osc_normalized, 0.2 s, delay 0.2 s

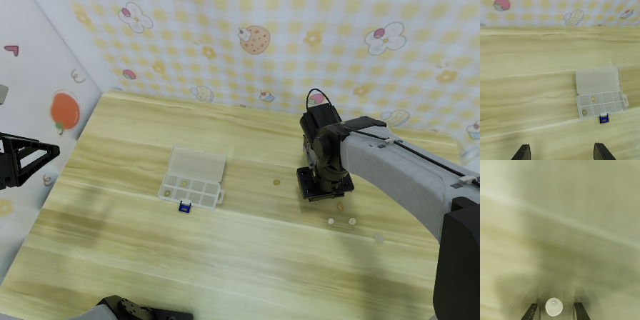R 307 -110 13, -2 -1 -100, 26 -97 0, 26. L 260 371 253, 62 -33 -72, -25 -94 22, 49. Camera 101 11 615, 41 10 -91, 11 -99 -6

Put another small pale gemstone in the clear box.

[-0.001, -0.002, -0.002, 0.000, 0.000, 0.000, 0.42, 0.000, 0.000, 0.000, 0.000, 0.000, 0.000, -0.05]
